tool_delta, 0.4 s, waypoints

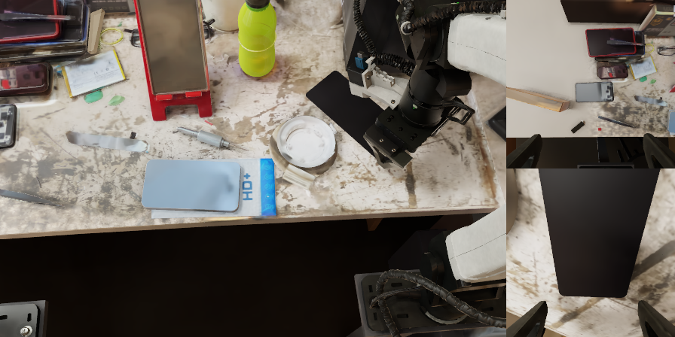R 218 674 347, 1 100 -2, 72 1 70, 86. L -437 393 351, -4 89 46, 100 1 6, 94. Camera 702, 0 91 41, 100 0 0

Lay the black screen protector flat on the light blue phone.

R510503522499502503501 L500500500
